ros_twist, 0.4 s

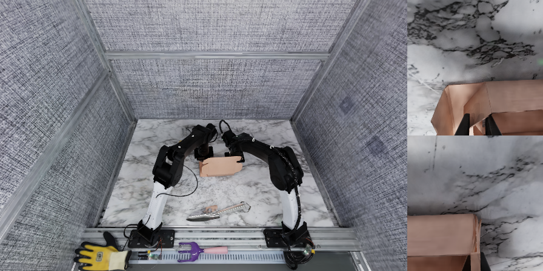R 369 -94 22, 8 0 -100, 6 -100 0, 5. L 378 65 44, -2 -6 -100, 6 -100 6, 15. Camera -124 72 881, 64 0 -77, 0 -100 0

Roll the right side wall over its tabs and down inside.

right_twist: {linear: {x: 0.000, y: 0.000, z: 0.000}, angular: {x: 0.01, y: 0.00, z: 0.00}}
right_gripper: {position: 0.003}
left_twist: {linear: {x: -0.012, y: -0.010, z: 0.001}, angular: {x: 0.01, y: 0.01, z: -0.02}}
left_gripper: {position: 0.004}
